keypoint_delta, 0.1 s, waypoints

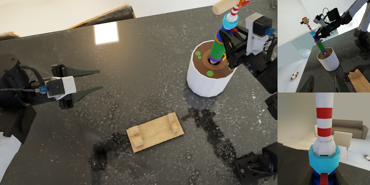R 191 533 391, -51 -1 86, 86 0 51, 30. L -140 495 241, 97 10 23, 16 44 -88, 35. Camera 844, -8 92 38, 100 8 0

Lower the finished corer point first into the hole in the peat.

R500505501525503516474504485 L500500499501504497499500505
